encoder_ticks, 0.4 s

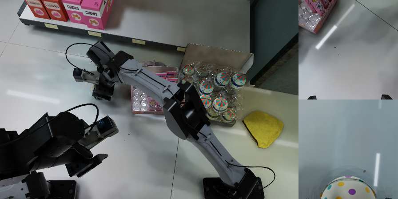R joints 48 151 135 -51 -16 -33, 367 159 25, 5 45 -89, 99 -10 0, 74. L joints -63 54 63 -66 0 0, 106 105 238, 25 -49 -84, -89 -46 0, 66. Camera 0 -4 785, 39 -4 -92, -2 -100 3
2593,3772,3587,1465,1871,1667,74,1336,2667,2768,1299,2048,2047,66

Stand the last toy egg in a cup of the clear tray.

2592,3770,3581,1469,1867,1668,67,1336,2667,2768,1299,2048,2047,66
